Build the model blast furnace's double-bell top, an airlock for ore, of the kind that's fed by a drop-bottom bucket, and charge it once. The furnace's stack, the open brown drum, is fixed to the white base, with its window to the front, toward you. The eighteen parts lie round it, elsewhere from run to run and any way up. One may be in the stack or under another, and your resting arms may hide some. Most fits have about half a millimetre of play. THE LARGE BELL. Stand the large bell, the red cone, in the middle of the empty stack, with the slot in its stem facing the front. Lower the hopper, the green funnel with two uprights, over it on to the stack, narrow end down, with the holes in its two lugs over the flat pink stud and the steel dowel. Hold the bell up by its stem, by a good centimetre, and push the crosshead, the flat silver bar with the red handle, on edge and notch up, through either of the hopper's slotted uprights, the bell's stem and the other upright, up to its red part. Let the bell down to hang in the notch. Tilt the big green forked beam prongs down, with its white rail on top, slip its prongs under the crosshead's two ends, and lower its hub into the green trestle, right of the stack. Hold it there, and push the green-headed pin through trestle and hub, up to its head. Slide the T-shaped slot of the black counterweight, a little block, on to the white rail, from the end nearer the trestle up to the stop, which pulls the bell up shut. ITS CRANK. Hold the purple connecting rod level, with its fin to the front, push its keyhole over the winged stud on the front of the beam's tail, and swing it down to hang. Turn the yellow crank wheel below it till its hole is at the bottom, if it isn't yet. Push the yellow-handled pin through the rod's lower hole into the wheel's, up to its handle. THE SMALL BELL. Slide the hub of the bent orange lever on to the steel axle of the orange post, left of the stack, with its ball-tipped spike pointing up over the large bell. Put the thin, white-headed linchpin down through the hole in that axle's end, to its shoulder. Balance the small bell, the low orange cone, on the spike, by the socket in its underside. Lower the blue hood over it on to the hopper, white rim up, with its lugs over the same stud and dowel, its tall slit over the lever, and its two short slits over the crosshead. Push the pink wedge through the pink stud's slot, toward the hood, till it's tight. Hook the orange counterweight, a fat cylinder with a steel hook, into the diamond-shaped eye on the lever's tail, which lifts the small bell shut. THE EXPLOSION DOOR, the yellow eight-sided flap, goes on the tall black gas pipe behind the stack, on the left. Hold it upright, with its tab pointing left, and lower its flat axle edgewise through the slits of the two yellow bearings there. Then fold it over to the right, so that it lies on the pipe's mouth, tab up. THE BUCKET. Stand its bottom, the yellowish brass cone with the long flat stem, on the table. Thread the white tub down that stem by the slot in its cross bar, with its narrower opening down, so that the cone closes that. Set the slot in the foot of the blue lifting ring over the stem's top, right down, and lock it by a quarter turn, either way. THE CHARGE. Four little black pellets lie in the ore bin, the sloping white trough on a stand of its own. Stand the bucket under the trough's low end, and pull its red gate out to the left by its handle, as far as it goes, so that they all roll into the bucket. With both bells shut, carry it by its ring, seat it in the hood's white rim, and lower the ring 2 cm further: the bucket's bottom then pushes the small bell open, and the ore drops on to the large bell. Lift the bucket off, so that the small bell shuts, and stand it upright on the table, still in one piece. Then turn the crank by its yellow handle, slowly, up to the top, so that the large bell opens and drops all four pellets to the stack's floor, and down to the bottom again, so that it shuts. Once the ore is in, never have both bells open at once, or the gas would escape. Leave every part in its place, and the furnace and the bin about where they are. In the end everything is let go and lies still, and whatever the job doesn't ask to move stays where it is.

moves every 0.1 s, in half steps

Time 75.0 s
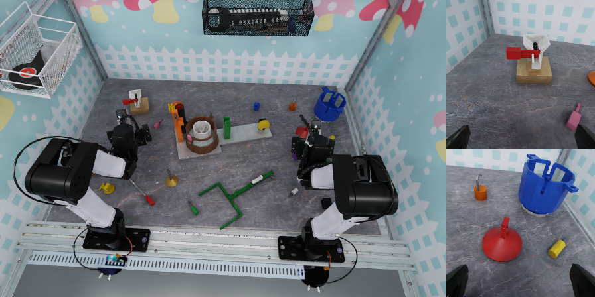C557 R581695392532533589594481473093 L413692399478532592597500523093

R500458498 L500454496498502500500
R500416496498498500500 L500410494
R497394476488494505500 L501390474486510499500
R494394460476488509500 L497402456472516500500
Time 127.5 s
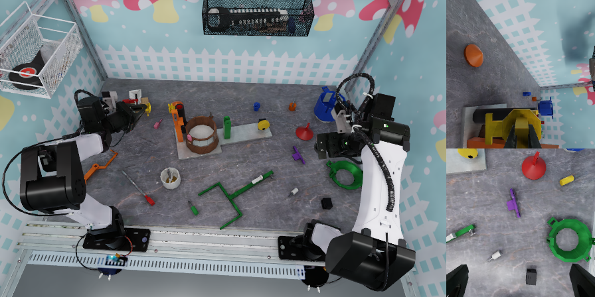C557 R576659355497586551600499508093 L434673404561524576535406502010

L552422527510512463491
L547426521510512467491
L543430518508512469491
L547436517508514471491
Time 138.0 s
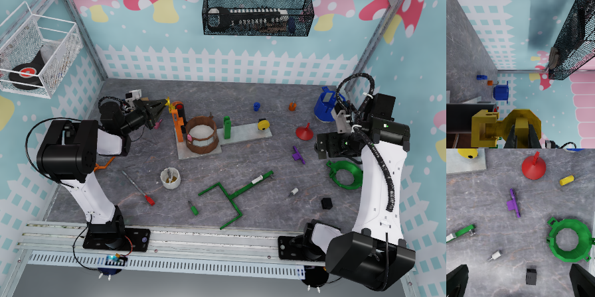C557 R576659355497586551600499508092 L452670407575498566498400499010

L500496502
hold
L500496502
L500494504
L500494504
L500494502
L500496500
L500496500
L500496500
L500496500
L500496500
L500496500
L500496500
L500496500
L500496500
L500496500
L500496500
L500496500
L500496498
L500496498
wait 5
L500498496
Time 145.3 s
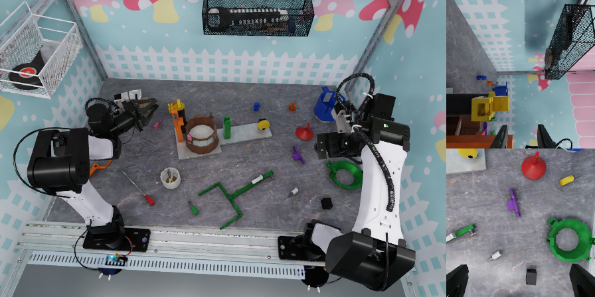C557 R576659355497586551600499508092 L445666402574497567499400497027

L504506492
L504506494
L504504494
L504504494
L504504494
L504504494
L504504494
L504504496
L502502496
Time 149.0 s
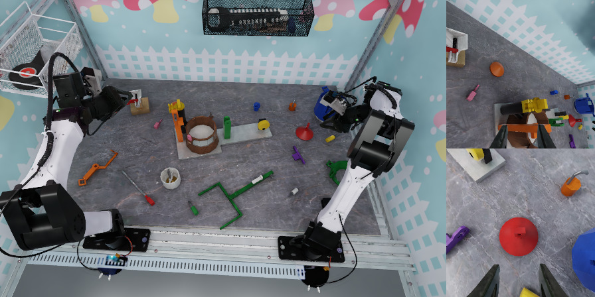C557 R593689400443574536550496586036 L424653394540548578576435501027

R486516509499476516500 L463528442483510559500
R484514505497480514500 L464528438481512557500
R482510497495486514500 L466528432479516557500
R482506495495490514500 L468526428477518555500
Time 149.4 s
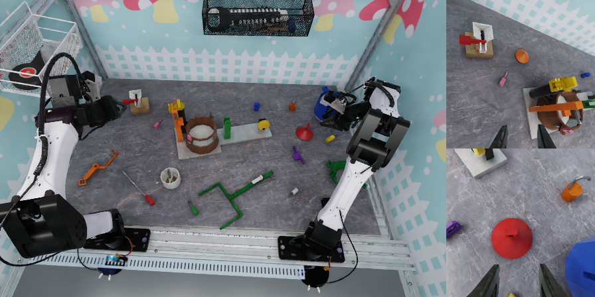C557 R594692403439572532542495590036 L419656386530563572590456500027

R481504491495492514500 L470524426475520552500
R481502491493496512500 L472522423475522550500
R481504491493496512500 L474518425475522546500
R481504491493498512500 L478516427474522542500
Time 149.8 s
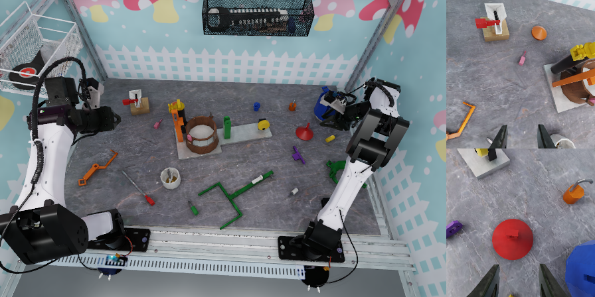C557 R594691403438572532541495591036 L416658376521575563597477494027

R483504491493498512500 L485510447480516529500
R483504491493498512500 L487508451481514525500
R483504491493500512500 L487508455483512521500
R483506491493500512500 L488504461485512519500
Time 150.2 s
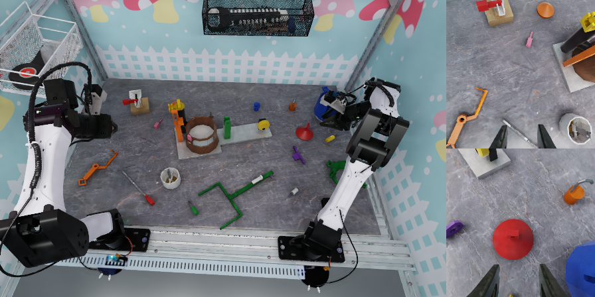C557 R594691403438572531540495591036 L414660370517581556599488488027

R484506493493500512500 L488500465487510517500
R484506493493500512500 L490498469489510515500
R484506493493500512500 L492498470489508515500
R484506493493500512500 L493496474491506511500
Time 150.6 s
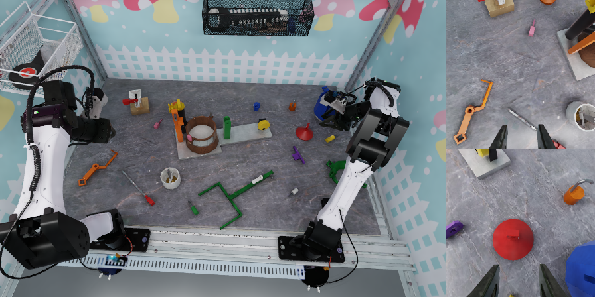C557 R593691403438572531540495591036 L413660366514584552598493484027

R484506493493498512500 L493496476491506511500
R486504493493500510500 L495496474491506511500
R490502493494500506500 L495496478492506508500
R494498494 L495494480492504508500
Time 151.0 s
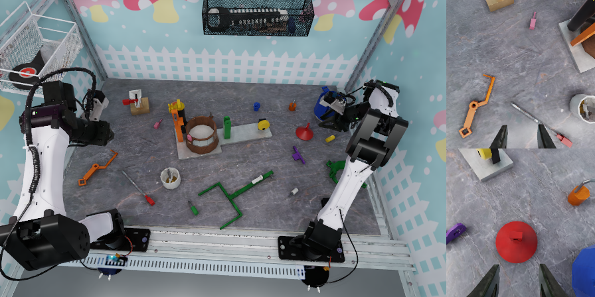C557 R593692402435570530540498591036 L412660364513586549598496481027

R494496494 L495494484494504506500
R494496494 L495494488494502506500
R494496494 L497494490494502504500
R494496494 L497494490
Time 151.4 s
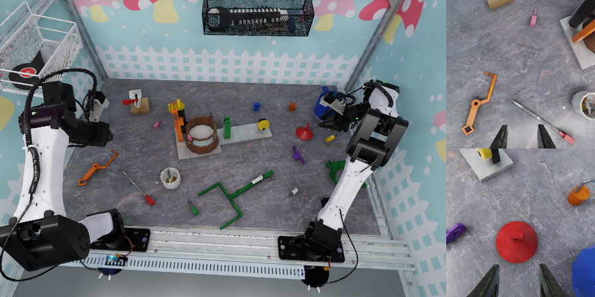C557 R593692402435570530540498591036 L412660363512587549598498480027

R494496496 L498494492
R494498496 L498494492
R496498496 L498494492
R496498496 L498494492
R496498496 L498494494
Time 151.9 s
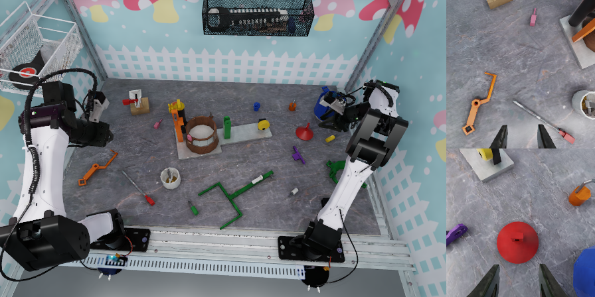C557 R592692402435570529540499591036 L412660363512587548598498480027

R496498496 L498494494
R496498496 L498496494
R496498498 L498500494
L498498496
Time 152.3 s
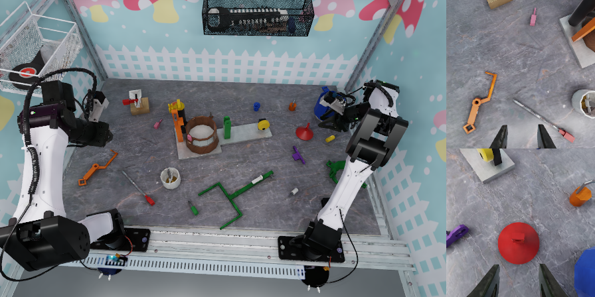C557 R592692402435570529540500591036 L412660363512587548598498480027

L498498496
L498498496
L498498496
hold
hold
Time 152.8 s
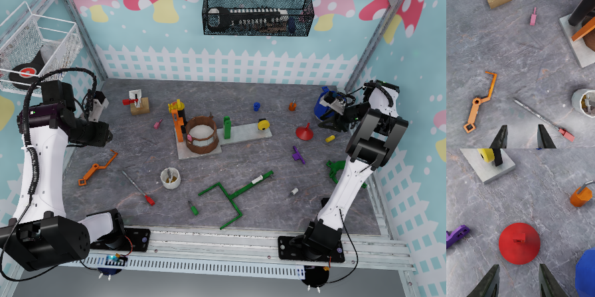C557 R592692402434570529540500591036 L412659362511587548598498480027

hold
hold
L500504500
hold
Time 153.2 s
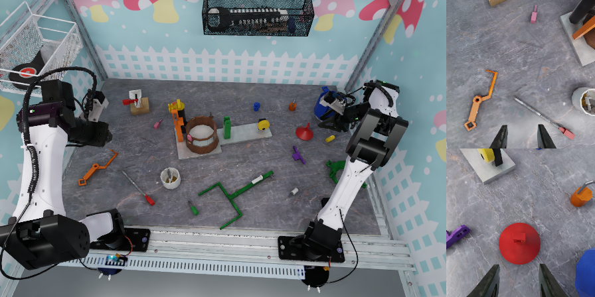C557 R592692401434570529540500591036 L412659362511588547598498480027

hold
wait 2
R486514505500504500500
R474528509500508500500
R471534510500510498500
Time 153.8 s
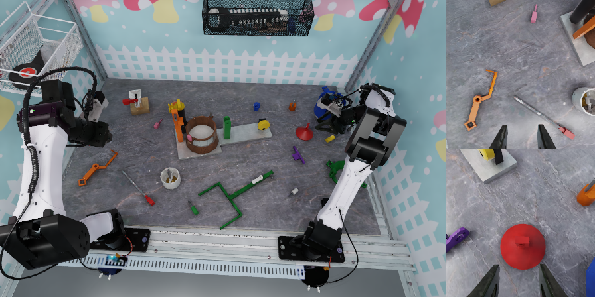C557 R589697401433569527541505591036 L411659362511588547598498480027

R475518515506508496500
R487496523512508491500
R495486524514508491500
R499486518512506493500
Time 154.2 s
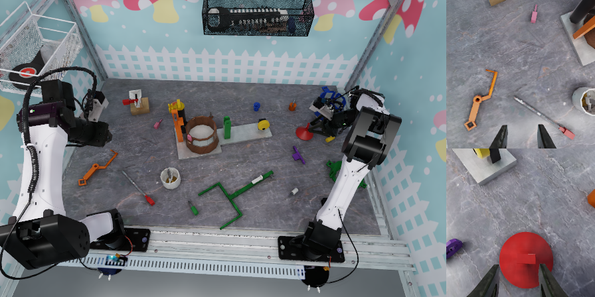C557 R585701403434570529544504590036 L411659362511588547598498480027

R497490514510504493500
R495492510508504496500
R493494510506502496500
R491492511506502496500
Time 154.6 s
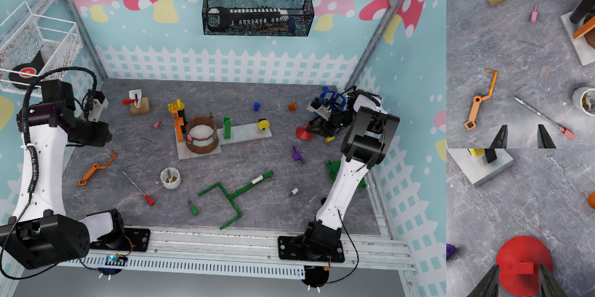C557 R584702404435570529544504590036 L411659362511588547598498480027

R495490510508502496500
R498490506506502496500
R502488504506502496500
R504486502506502496500
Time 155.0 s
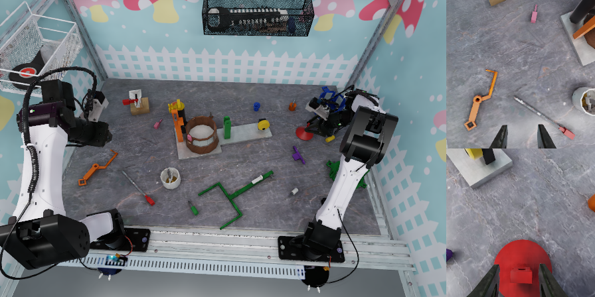C557 R583703405435570530544503590036 L411659362511588547598498480027

R504486502506502496500
R504486502506502496500
R504484502506502496500
R504484500506502496500
R502484500504502496500
R502484500504502496500
R502484500506502496500
R504484500506502496500
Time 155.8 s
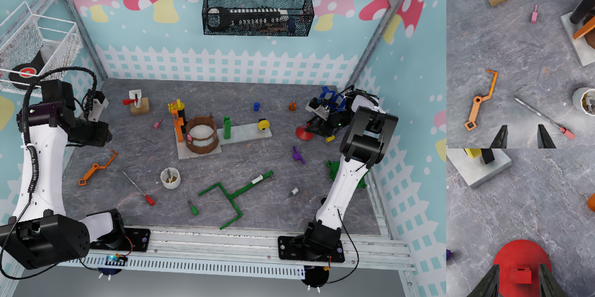C557 R583704405435570530544503590036 L411659362511588547598499480027

R504484500506502496500
R504480502506502496500
R504480502506502496500
R504480502506502496500
R504480502506502496500
R504480502506502496500
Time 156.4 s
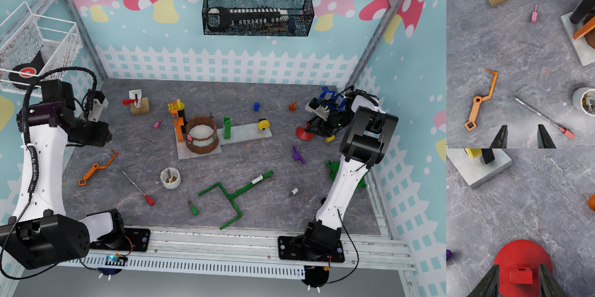C557 R583703405435570530545502589036 L411659362511588547598499480027

R504482502506502496500
R504488502
R504496502
R502504500
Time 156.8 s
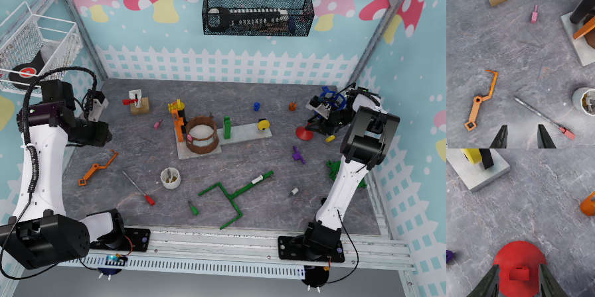C557 R583701405436570533545500589036 L411659362511588547598499480027

R502506498
R502506498
R502504498
hold
hold
R502504500
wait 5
R502504498498500500463
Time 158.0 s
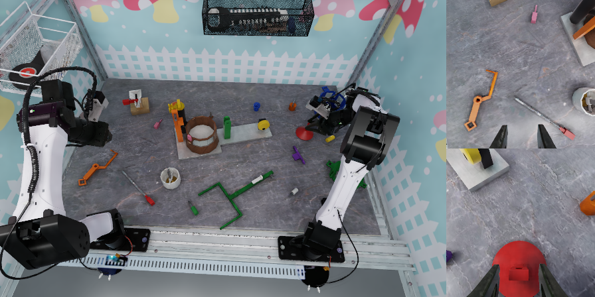C557 R583701405436570533545500589026 L411659362511588547598499480027

R502502498498500500463
R502502498498500500484
R502502498498500500485
R502502498498500500485
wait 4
R500478498
R500454498
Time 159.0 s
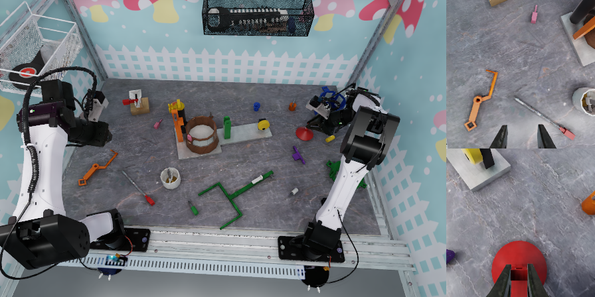C557 R583700405436570532545501589016 L411659362511588547598499480027

R469434492500508500490
R439422485504516500490
R417426477504520500490
R409434487508522498490
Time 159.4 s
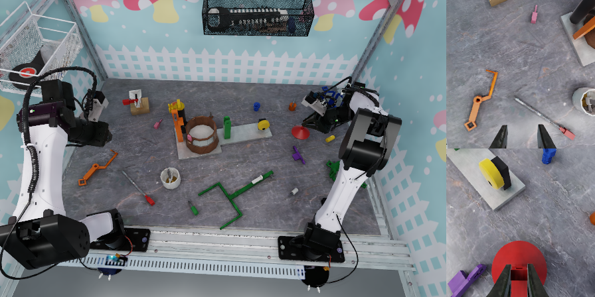C557 R573690399438571533550503587015 L411659362511588547598499480027

R420452499508526498490
R452476509506524500490
R457478510506526500490
R450472509508528500490
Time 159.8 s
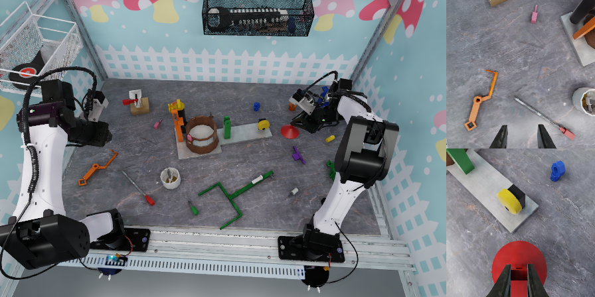C557 R562686396442572538558504581015 L411659362511588547598499480027

R436464500510528499490
R444460507512522499490
R447458513514524499490
R449464511512526499490
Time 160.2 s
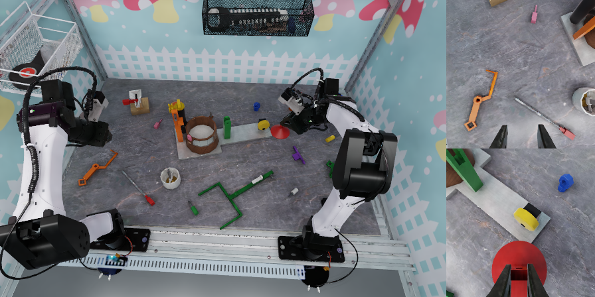C557 R551682394446572543565503576015 L411659362511588547598499480027

R438464502510530499490
R448464507510522501490
R449458511512526501490
R449460511512528501490
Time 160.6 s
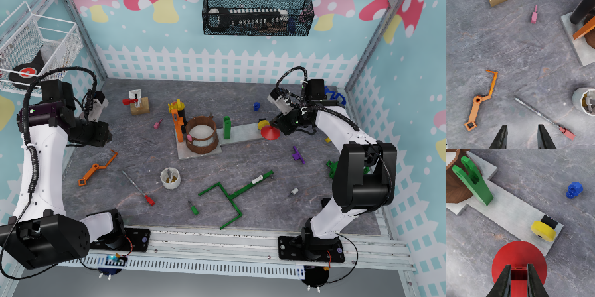C557 R540679391451573547572503570015 L411659362511588547598499480027

R436460502512532499490
R446462505514524501490
R451460511514528501490
R451460513514530503490
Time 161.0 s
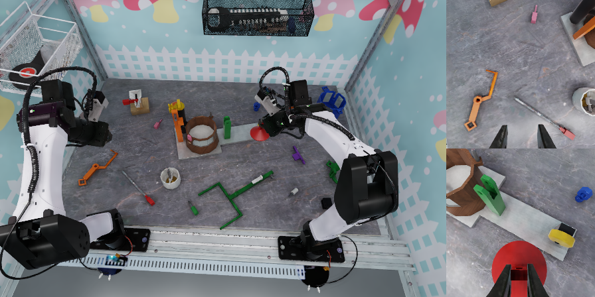C557 R530675387456574551578502563016 L411659362511588547598499480027

R436456506514532501490
R446456509514526503490
R451450511516528505490
R449444515516532505490
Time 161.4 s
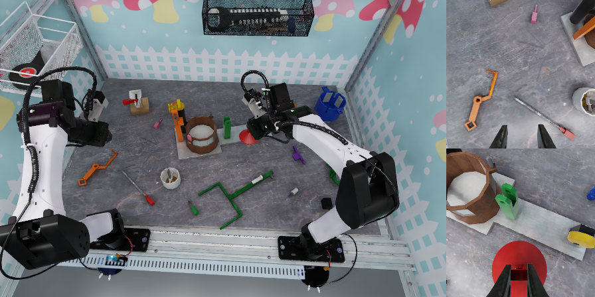C557 R519674384463576553583502556016 L411659362511588547598499480027

R435432512518534505490
R441434515518526507490
R447440517518530507490
R447450515514534505490
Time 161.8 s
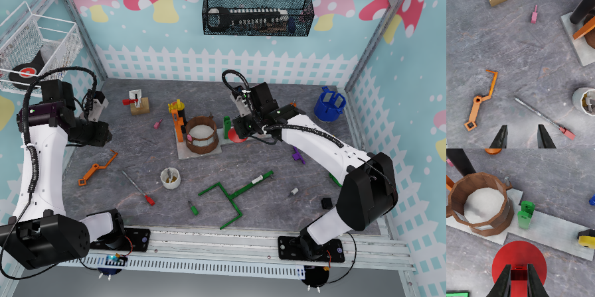C557 R509668381467574559587500549016 L411659362511588547598499480027

R432452510512536503490
R441460511512528505490
R447462511510530505490
R447462511510534505490
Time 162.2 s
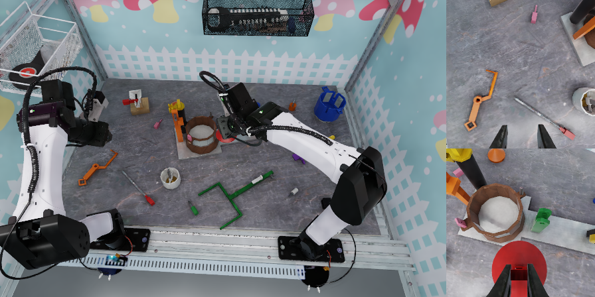C557 R498664379474574562592499540016 L411659362511588547598499480027

R430454510512536505490
R440462507512528505490
R443474513510530505490
R441482521510534503490
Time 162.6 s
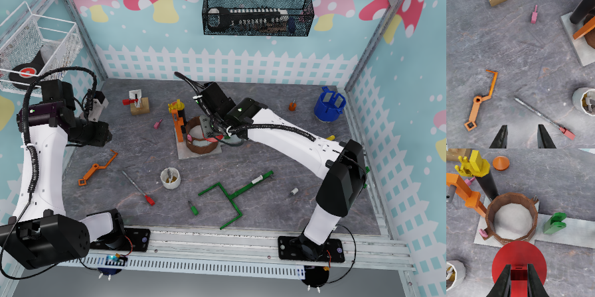C557 R487660377480574565595499531016 L411659362511588547598499480027

R437484526512532503490
R446508539512524503490
R469530558510520503490
R483526561510516503490
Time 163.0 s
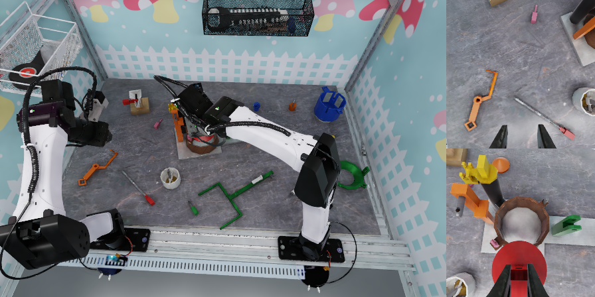C557 R480664379486575565597497524016 L411659362511588547598499480027

R486526571512514507490
R480516573517510509490
R478508569519508513490
R476512565517506511490
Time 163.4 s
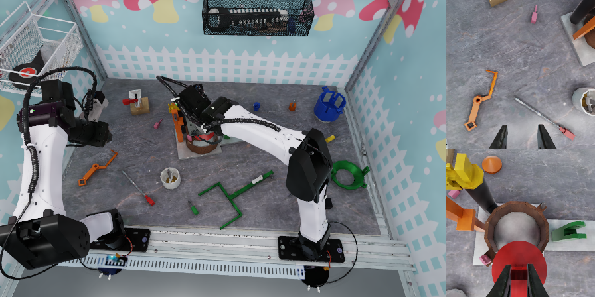C557 R479669386489575566598497520016 L411659362511588547598499480027

R477512559515504509490
R479514553514502507490
R481510547512502507490
R481506545512502507490
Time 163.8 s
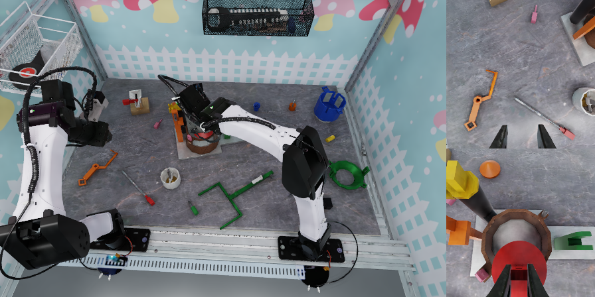C557 R479672390489574567598497519016 L411659362511588547598499480027

R480506541512502507490
R480508541510500505490
R480506541512500507490
R482502541512500507490
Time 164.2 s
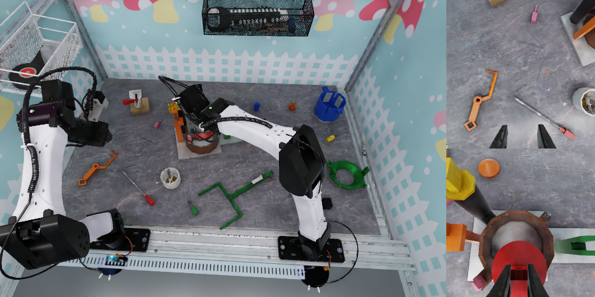C557 R478675392489574566598497519016 L411659362511588547598499480027

R482500541512502507490
R484498537512502507490
R484498533510502505490
R484494531510502507490
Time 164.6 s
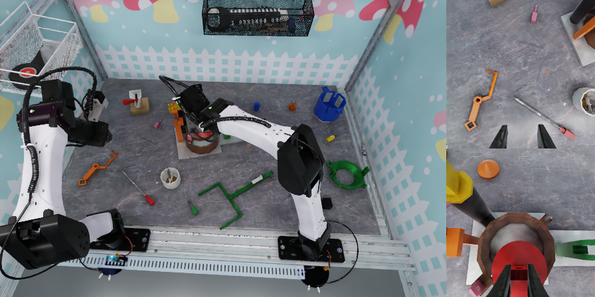C557 R478676393489574567598497519016 L411659362511588547598499480027

R484490529512502507490
R484490529512502507490
R484490531512502507490
R486490531512502507490
R486490529512502507490
R486490529512502507490
R486490529512502507490
R486490529512502507490
R486490529510502507490
R486490529510502505490
R488514533512502507490
R492534539512502507490
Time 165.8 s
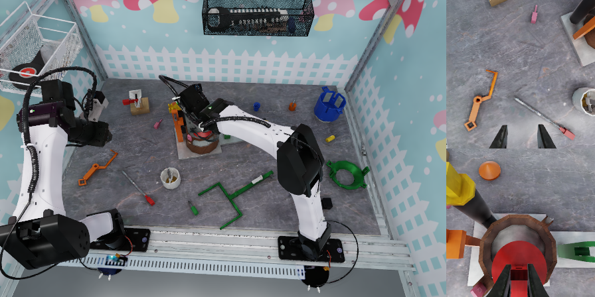C557 R477676393488573567598498519016 L411659362511588547598499480027

R492536537512502507490
R494540534510502505490
R492542533510502505490
R494548528508502504490
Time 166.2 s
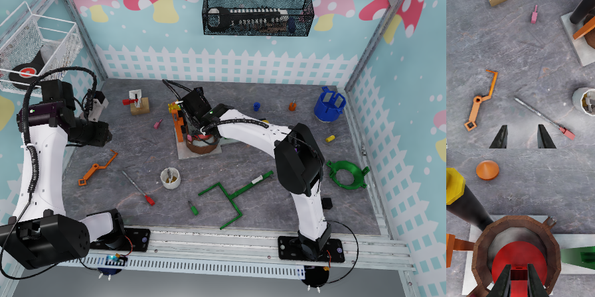C557 R478681395488572568598499519016 L411659362511588547598499480027

R491546527508502504490
R491536525510502505490
R491528525510502505490
R491524525510502505490
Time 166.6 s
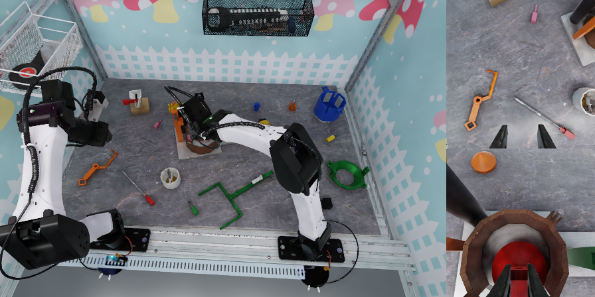C557 R478687395488572568598499519016 L411659362511588547598499480027

R491522525510502505490
R491524525510502503490
R491526525508502504490
R491520525508502504490
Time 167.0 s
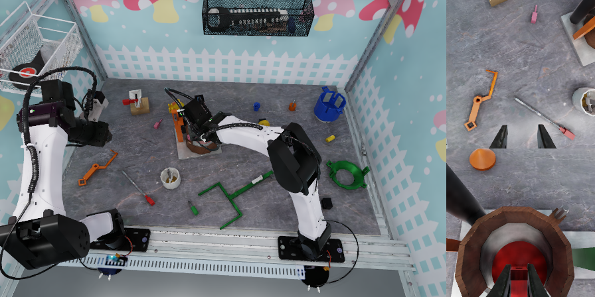C557 R478689395488572568598499519016 L411659362511588547598499480027

R493514522510502503490
R493510522510502505490
R493508522510502503490
R495508520508502504490
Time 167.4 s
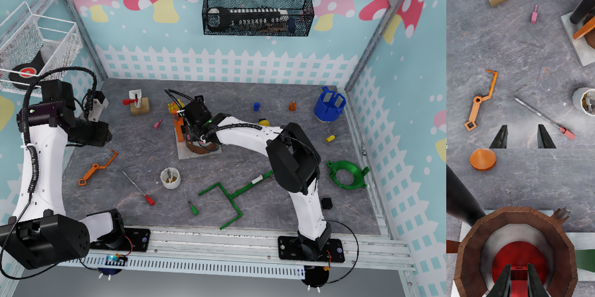C557 R477690396487572568598499519016 L411659362511588547598499480027

R495508520508502504490
R495508520508502504490
R495508520508502504490
R497508520508502504490
R495508520508502504490
R497506518508502502490
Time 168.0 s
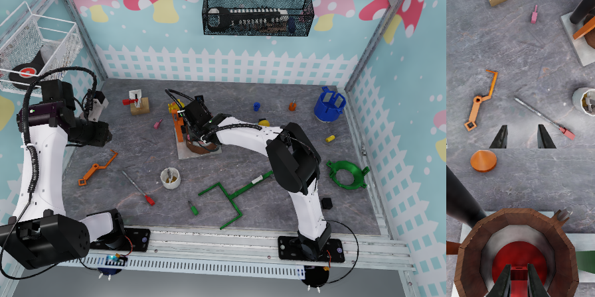C557 R477690396487571569598500519016 L411659362511588547598499480027

R497506516506502502490
R497506516506502502490
R497506516506502502490
R497506516506502502490
R497506516506502502490
R499506514506502502490
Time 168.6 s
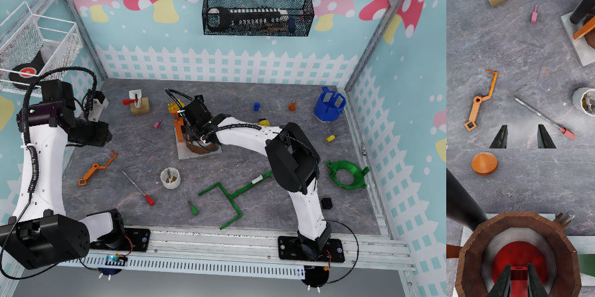C557 R476690397486570570598501519016 L411659362511588547598499480027

R501506510
R502506506
R504504504
R504506504
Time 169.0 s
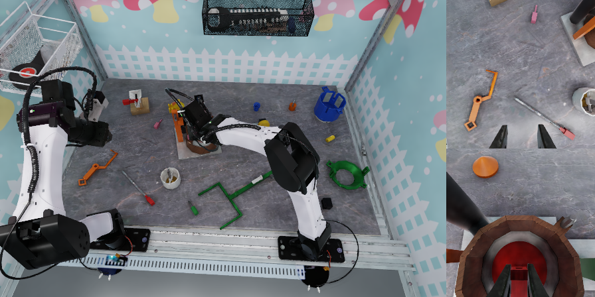C557 R476690398486569571598501519016 L411659362511588547598499480027

R504506504
R504506502
R504506502
R504506502
R504506502
R504506502
R504504502
R504504500
R504504500
R504506500
R502502500
R500500500500500500490
R500500500500500500522
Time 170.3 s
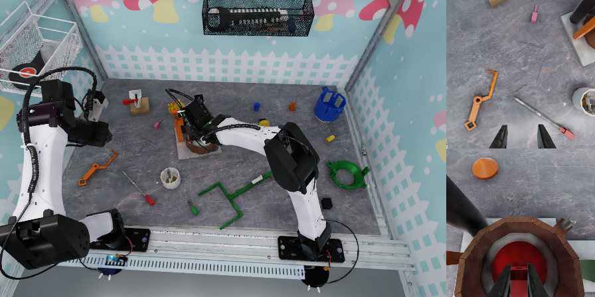C557 R476690398486569571598501519017 L411659362511588547598499480027

R500500500500500500522
R500500500500500500519
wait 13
R503478482
R506456468
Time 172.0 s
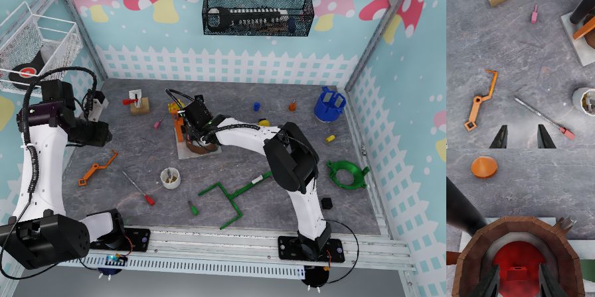C557 R477691398487569571598500518037 L411659362511588547598499480027

R515436451500502500500
R521412441502504502500
R543416441502518504500
R565438446500530504500
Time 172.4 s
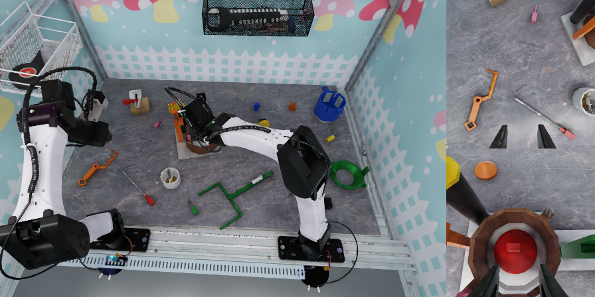C557 R480681391488568572599501515037 L411659362511588547598499480027

R568466460498532500500
R580482463498536500500
R584482463498540500500
R576478466500536502500
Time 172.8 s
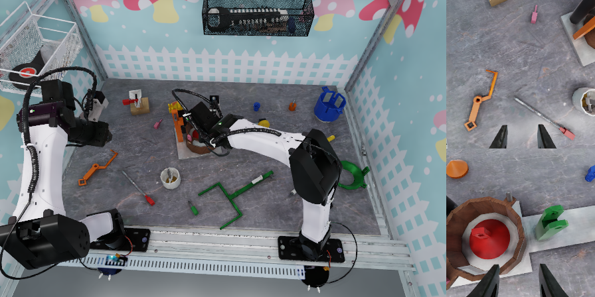C557 R491680387501570572600499499037 L411659362511588547598499480027

R580466469502540502500
R588468467502544502500
R580474469502538502500
R586476465502540500500
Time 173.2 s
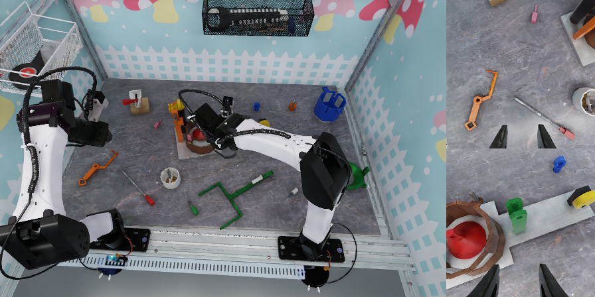C557 R500677384512570571598500482037 L411659362511588547598499480027

R594474467500544500500
R586476471500540500500
R594474469502544500500
R598474464502546498500
